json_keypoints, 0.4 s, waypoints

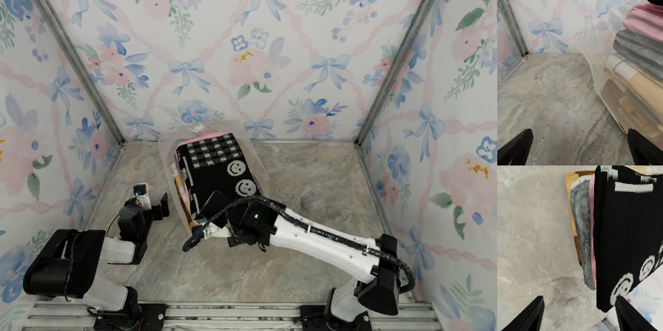R 211 -5 234, 54 18 -82, 80 21 56, 67. L 369 311 96, 96 8 -28, 7 -100 -2, 92. Camera -116 -47 881, 63 0 -78, 1 -100 0
{"right": {"points": [147.3, -26.9, 332.5, 176.8, -14.0, 209.0, 246.2, 4.2, 258.1]}, "left": {"points": [253.8, 301.2, 129.5, 372.7, 255.0, 94.3, 364.5, 366.1, 96.9]}}

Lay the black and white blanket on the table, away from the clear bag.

{"right": {"points": [147.5, -13.8, 340.2, 175.0, -4.3, 215.9, 243.1, 21.3, 263.2]}}
